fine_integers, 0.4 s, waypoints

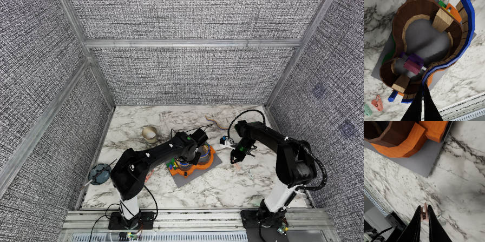R 265 -206 65, -21 26 -94, 73 -60 -33, 12. L 256 27 101, 18 -12 -98, -45 -89 3, 3. Camera -127 75 880, 64 -1 -77, -1 -100 0
26483,-20604,6520,-25460,-11870,1091,1210,25590,2688,10083,29680,-7101,3053,262

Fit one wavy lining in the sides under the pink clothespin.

28995,-18318,7291,-21541,-13751,-1989,0,25591,2688,10082,29680,-7100,3052,0
